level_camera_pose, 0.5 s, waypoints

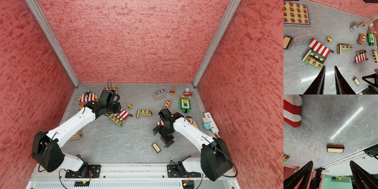R 127 815 285, -28 95 -14, 61 6 -79, 90. L -147 712 463, 30 79 53, 95 -31 -8, 22. Camera 893, 1 77 63, 100 -1 0
R532704321472595486561506421090 L463678366530579553595469492022

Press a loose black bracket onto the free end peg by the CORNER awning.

R531709317472594480558500419091 L463676366531576556594468490022
